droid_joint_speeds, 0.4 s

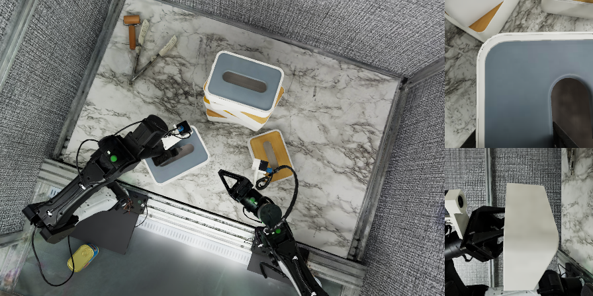R joints 45 55 18 35 -23 91, 189 -26 232, 39 92 -4, -4 -2 -100, 93. L joints -30 70 75 -66 8 12, 235 142 241, 34 -35 -87, -70 -71 2, 50. Camera 167 -29 1199, 10 3 -99, 31 -95 0

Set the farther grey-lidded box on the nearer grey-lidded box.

[0.03, 0.01, 0.00, 0.00, 0.01, 0.00, 0.00, -0.14, -0.03, -0.03, 0.02, -0.03, -0.06, 0.66]
